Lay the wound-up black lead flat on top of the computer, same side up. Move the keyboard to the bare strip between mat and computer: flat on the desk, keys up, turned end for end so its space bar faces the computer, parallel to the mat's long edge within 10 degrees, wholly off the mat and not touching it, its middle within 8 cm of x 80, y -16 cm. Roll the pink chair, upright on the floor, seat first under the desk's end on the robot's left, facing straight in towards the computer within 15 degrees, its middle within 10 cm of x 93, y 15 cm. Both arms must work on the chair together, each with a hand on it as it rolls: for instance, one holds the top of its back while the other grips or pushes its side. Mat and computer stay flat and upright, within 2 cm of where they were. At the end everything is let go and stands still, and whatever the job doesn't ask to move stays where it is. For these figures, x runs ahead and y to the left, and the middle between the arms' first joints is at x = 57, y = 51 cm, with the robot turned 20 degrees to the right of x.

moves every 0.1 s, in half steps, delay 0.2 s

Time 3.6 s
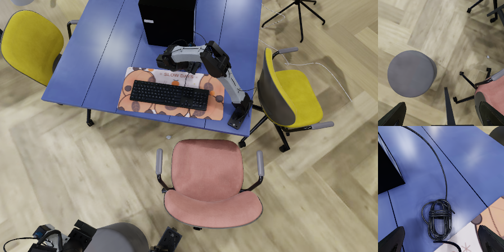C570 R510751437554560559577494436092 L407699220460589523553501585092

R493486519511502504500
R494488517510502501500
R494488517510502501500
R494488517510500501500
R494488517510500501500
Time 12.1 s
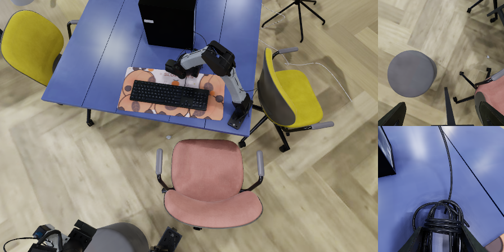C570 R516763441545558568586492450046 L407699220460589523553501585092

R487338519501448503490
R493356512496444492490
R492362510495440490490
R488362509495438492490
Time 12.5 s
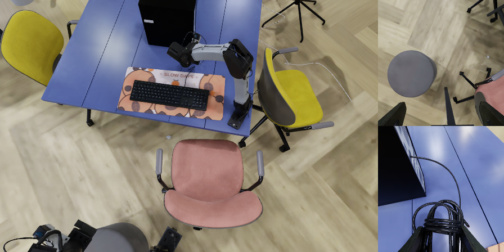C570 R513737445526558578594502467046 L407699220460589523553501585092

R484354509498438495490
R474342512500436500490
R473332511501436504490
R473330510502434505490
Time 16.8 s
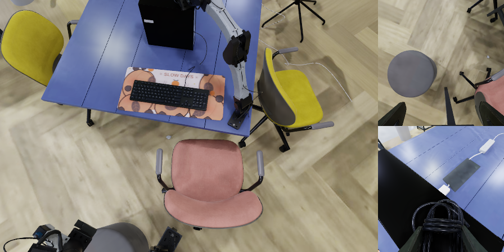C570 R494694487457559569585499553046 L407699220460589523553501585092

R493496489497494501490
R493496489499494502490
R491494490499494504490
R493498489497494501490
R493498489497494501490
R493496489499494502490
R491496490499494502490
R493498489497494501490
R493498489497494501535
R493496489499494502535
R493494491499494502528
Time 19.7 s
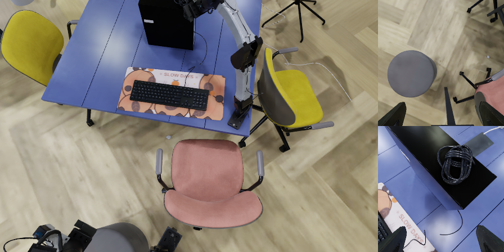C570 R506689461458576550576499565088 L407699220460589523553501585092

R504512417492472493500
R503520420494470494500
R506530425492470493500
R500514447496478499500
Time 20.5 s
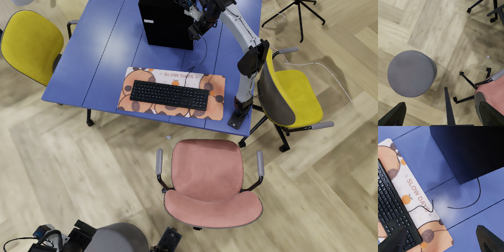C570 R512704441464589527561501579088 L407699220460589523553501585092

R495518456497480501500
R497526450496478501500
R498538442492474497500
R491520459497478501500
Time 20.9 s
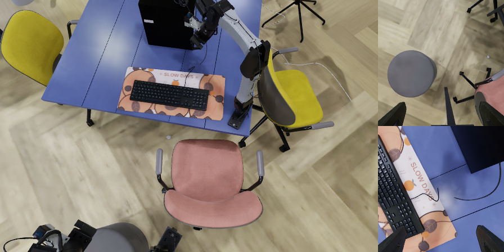C570 R514713434468593517554504584088 L407699220460589523553501585092

R493522459497478501500
R495528454496478501500
R499542444491476497500
R493524461495480502500
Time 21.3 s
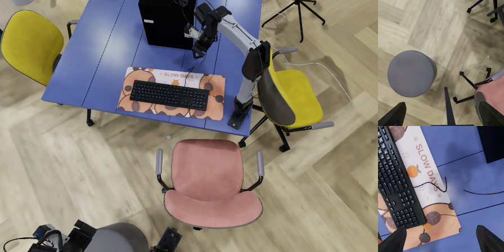C570 R516721426473596507547507588088 L407699220460589523553501585092

R493526461497480503500
R493532455495478502500
R497546444490476499500
R493528461495482502500
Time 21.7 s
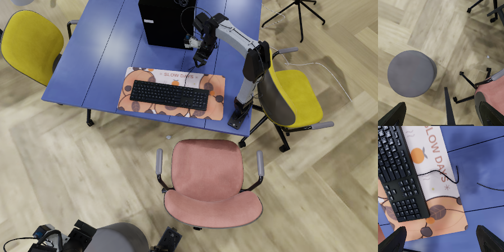C570 R518730419478598498540511591088 L407699220460589523553501585092

R492528463495482502500
R493534459493480502500
R498550446490476499500
R492532463493482502500
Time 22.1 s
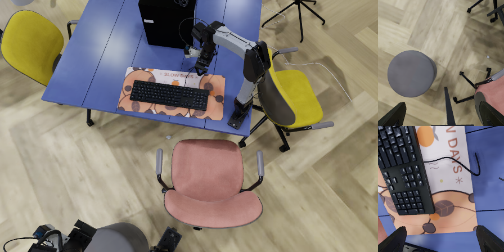C570 R520738412485598489533516593088 L407699220460589523553501585092

R491530465493482502500
R491532467493484502500
R493540461492482499500
R490532469493486502500
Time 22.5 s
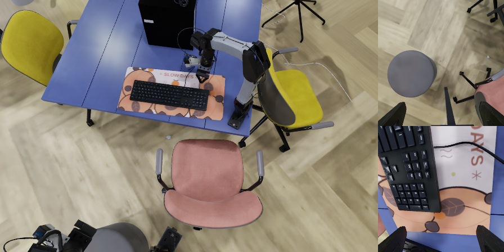C570 R522745406491598482526520595088 L407699220460589523553501585092

R490528475493488502500
R488526479493490502500
R488524481493490502500
R487520483495490502500
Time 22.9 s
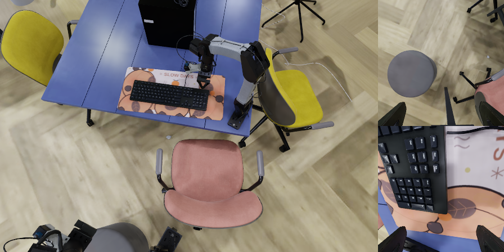C570 R524750401496597478521522595088 L407699220460589523553501585092

R486518485495492502500
R486516486496492505500
R488516487496494505500
R488516485494492504500
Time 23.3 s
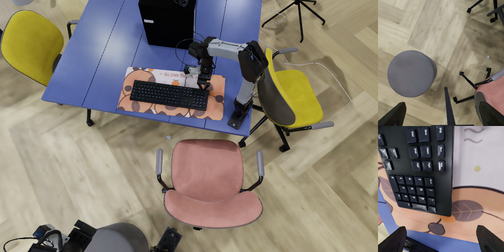C570 R524753399499597476518524595088 L407699220460589523553501585092

R486514486496492505500
R484510490496494505500
R486506493498496506500
R485506495498496506500
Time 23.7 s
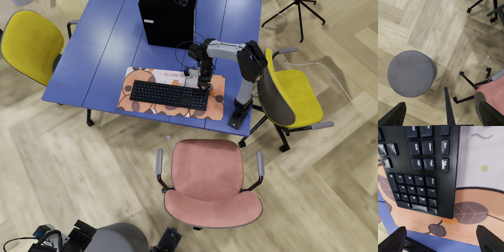C570 R525755397500597474517525595088 L407699220460589523553501585092

R485504495498496506500
R485504495498496506500
R485504495498498506500
R485504495498498506500
R485504495498498506500
R485504495498498506500
R485504495498498506500
R488504493
R493502495
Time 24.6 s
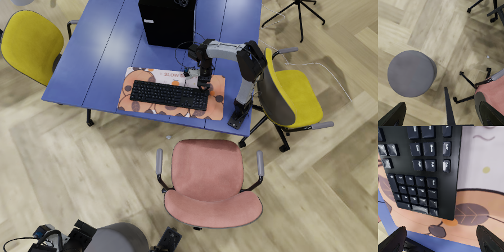C570 R524755397500597474516526595088 L407699220460589523553501585092

R497502497
hold
hold
hold
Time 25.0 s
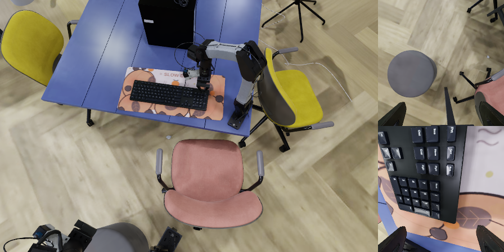C570 R523756397499596473515527595088 L407699220460589523553501585092

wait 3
R499512497
R500524494
R501534490
R504540489
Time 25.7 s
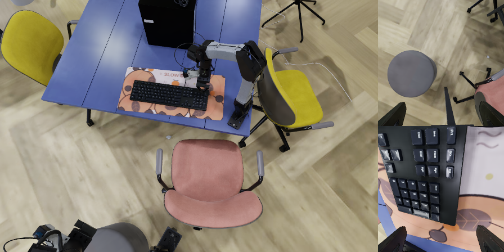C570 R522757396498596474514526595088 L407699220460589523553501585092

R503534492
R504524495
R500512487
R497504480
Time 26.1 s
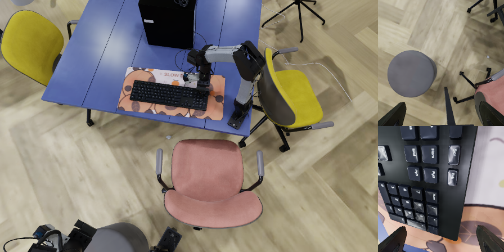C570 R523763395498596473513527595088 L407699220460589523553501585092

R495500466
R493496461
R493492461501506503500
R491492461501506503500
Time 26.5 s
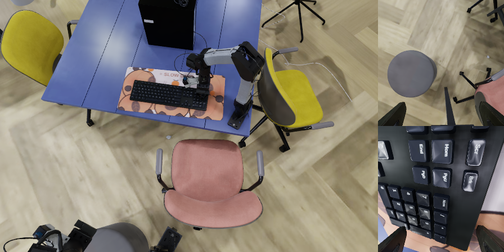C570 R523766391500596472513527595088 L407699220460589523553501585092

R488490445499512504500
R485490429499518504500
R480486414494524506500
R476486408492530505500
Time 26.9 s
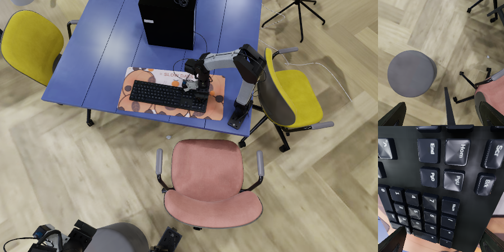C570 R522766386501597477514523596089 L407699220460589523553501585092

R471484409492534505500
R469484408490534505500
R465484409490536505500
R464484411490536505500
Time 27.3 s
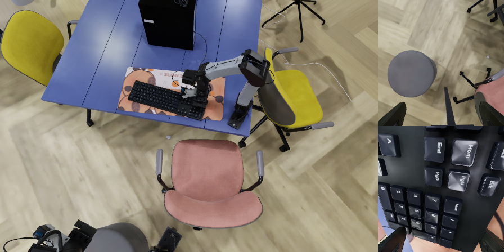C570 R519766373498598479522521595089 L407699220460589523553501585092

R464482417490538505500
R464482421488538504500
R472482443489534502500
R477482462489528502500
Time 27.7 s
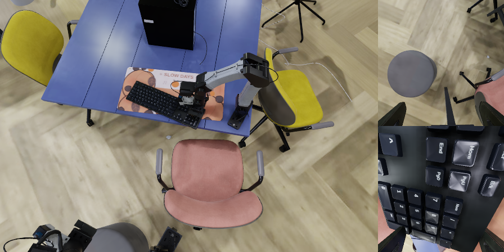C570 R514766361494598480533520592089 L407699220460589523553501585092

R491480495490520503500
R503476516492512504500
R505458523492508505500
R506440525495504507500
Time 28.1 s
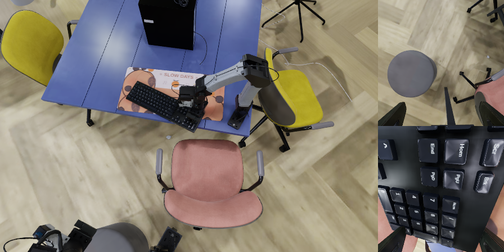C570 R513766357493598480544521587089 L407699220460589523553501585092

R471432528505500510500
R429428532514500515500
R423440532517500517500
R425466532522502510500
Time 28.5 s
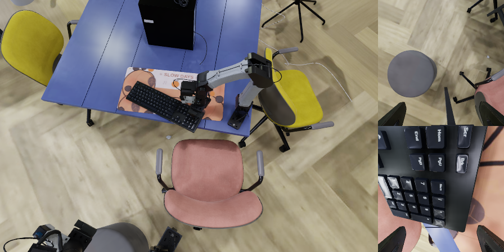C570 R514760359495597477547523585089 L407699220460589523553501585092

R423482532526502503500
R409486533530504504500
R404484531531506507500
R403484533533508508500
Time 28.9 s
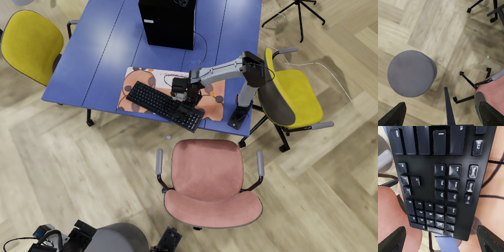C570 R502756362491598483545519587089 L407699220460589523553501585092

R402482535533508508500
R402482537533508508500
R402482537533508508500
R404482536533508508500
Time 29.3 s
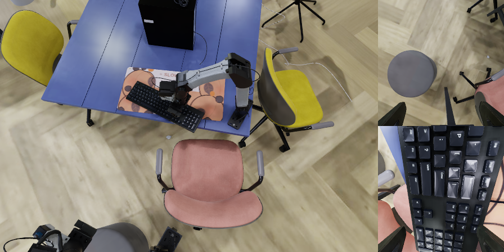C570 R487757364489599495545509589089 L407699220460589523553501585092

R405482534534508506500
R404482536536508507500
R402482535535508508500
R404480538535508508500
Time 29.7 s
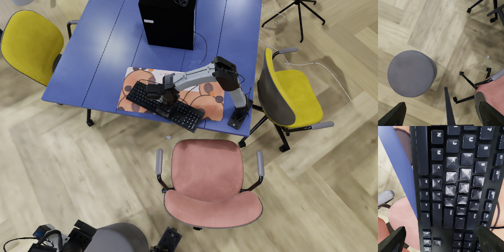C570 R473757366489599507545499589089 L407699220460589523553501585092

R409478535533508510500
R419478535531506509500
R440478532527506508500
R449480529524506509500
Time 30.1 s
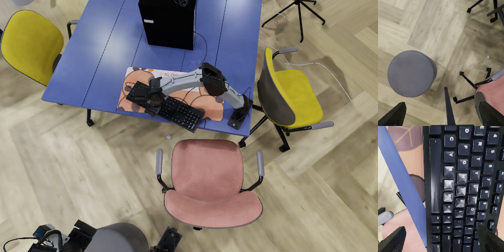C570 R458758368487597519546489588089 L407699220460589523553501585092

R454480526523506508500
R460480524519506507500
R464480523517506506500
R468480523517506506500
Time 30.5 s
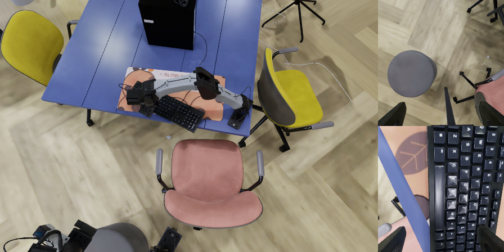C570 R451758370486595527546482587089 L407699220460589523553501585092

R473482522517506506500
R474482520515506505500
R476482519515506505500
R474482518514506507500
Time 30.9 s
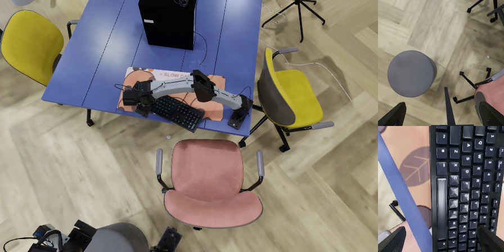C570 R447758371486594530546479586089 L407699220460589523553501585092

R481482517512506507500
R488482517511504506500
R492484516511504506500
R494484517511504504500
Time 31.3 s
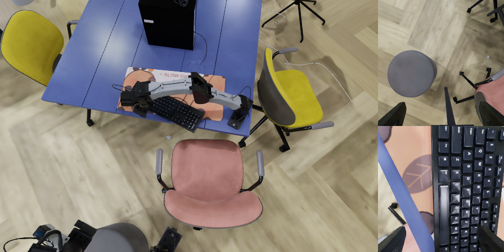C570 R445758371485594532547478586089 L407699220460589523553501585092

R496484518511504504500
R494484517509504503500
R496484516509504503500
R495484515509504503500
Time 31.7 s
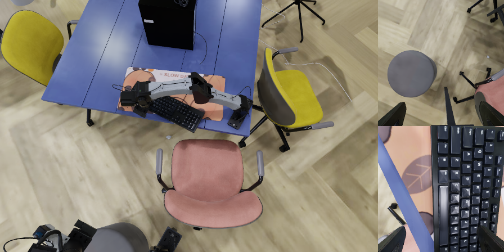C570 R445758371485594532547478586089 L407699220460589523553501585092

R495484515509504503500
R495484515509504503500
R492484516509504505500
R492484516509504505500
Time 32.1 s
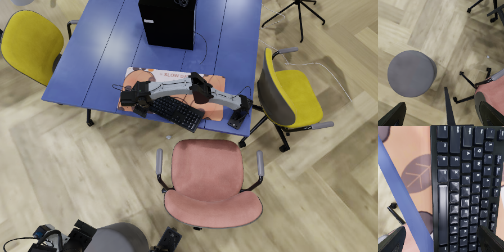C570 R445758371486594532546477586089 L407699220460589523553501585092

R492484516509504505500
R493484514509504505500
R493484514509504505500
R492484516509504505500
R492484516509504505500
R492484516509504505500
R492484516509504505500
R492484516509504505500
R493486514509504505500
R496490511508504503500
R499494508
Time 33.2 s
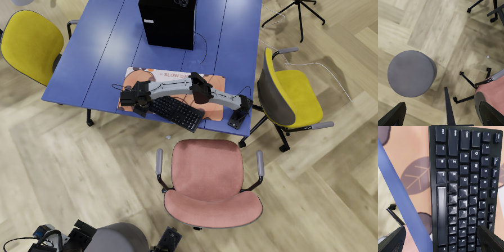C570 R444757372485593534547476585089 L407699220460589523553501585092

R499496504
hold
hold
hold
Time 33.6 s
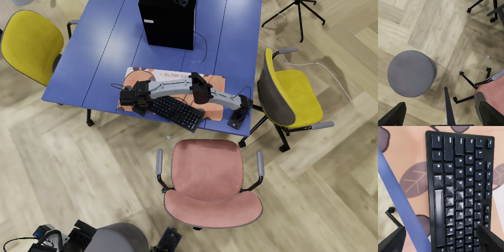C570 R444755373484592536548475584089 L407699220460589523553501585092

hold
hold
hold
R501514503
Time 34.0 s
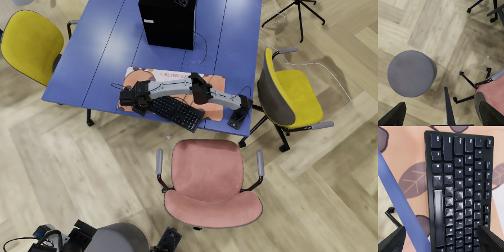C570 R444756373485592537548475584089 L407699220460589523553501585092

R502526505
R505542508
R513546511
R511530510
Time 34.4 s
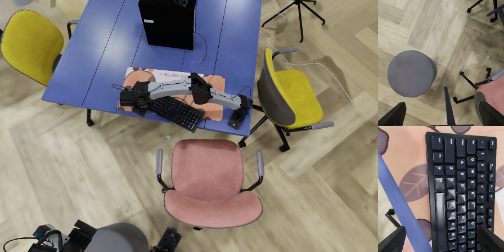C570 R443759373484592537549475584089 L407699220460589523553501585092

R510516508
R511500517
R516492527
R523488536
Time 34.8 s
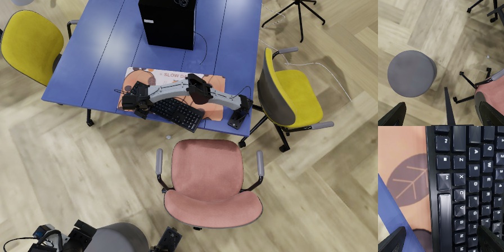C570 R444766373486592537548474584089 L407699220460589523553501585092

R529488549
R534490572
R537492588
R547490611501508490500
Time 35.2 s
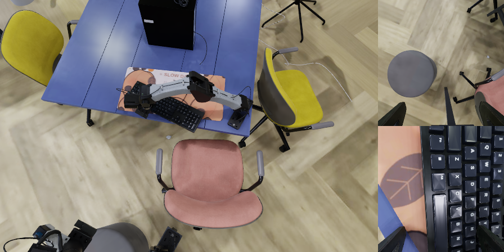C570 R445766375483592535549477584089 L407699220460589523553501585092

R557488631504518482500
R560492630503524480500
R557490618504526482500
R539494593505520487500
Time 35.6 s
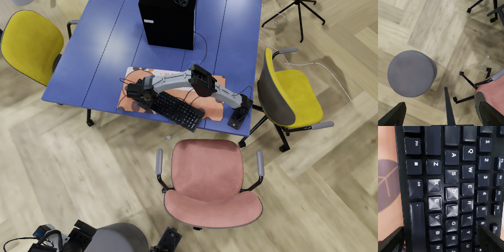C570 R449766386487594532552479583089 L407699220460589523553501585092

R541500587504520489500
R549502588502524488500
R549504583503522491500
R559504591502526488500
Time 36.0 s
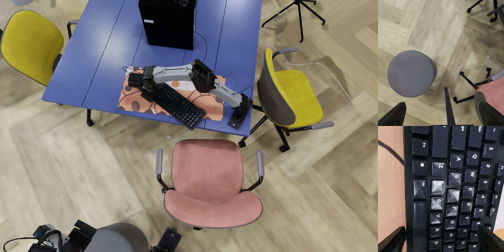C570 R454764396496595531558477578090 L407699220460589523553501585092

R569504593501528485500
R562504582503524486500
R570504584501526485500
R572504583498526487500
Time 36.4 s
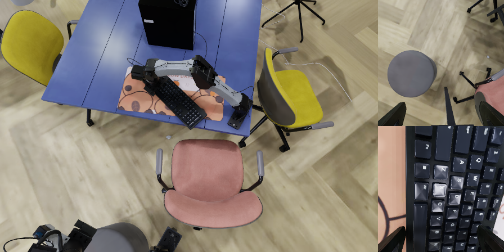C570 R460765406503596529565476572090 L407699220460589523553501585092

R567504575498524487500
R578504579497526486500
R585504577495526483500
R575504563497522486500
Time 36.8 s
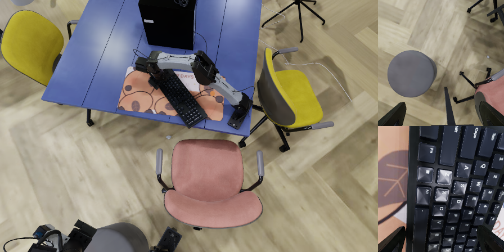C570 R467765414510596524572476566090 L407699220460589523553501585092

R582504561495524485500
R593504561493526485500
R585504552494522487500
R599504550492524487500
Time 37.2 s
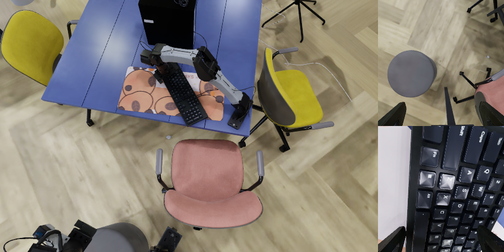C570 R475765421515597518578477559090 L407699220460589523553501585092

R611498553491524484500
R602492547493520485500
R608492543493522485500
R612492536494522487500
